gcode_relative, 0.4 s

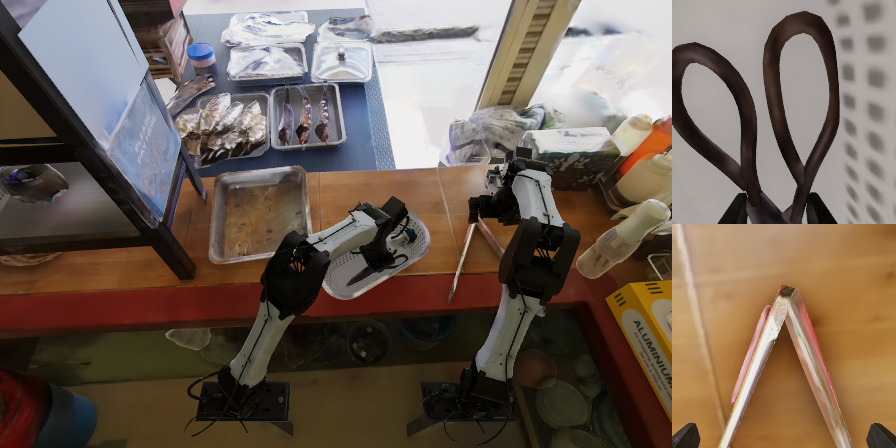R 441 -377 88, 16 0 -99, -6 -100 -1, 94. L 345 -69 19, 6 -14 -99, -92 -40 0, 34. Camera -130 33 923, 56 1 -83, 0 -100 -1

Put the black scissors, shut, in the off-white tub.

T1 G91 G1 X0.0 Y0.0 Z0.0 A0.0 B0.0 C0.0 S94.6
T2 G91 G1 X0.8 Y-0.9 Z0.1 A0.0 B0.0 C0.0 S23.7
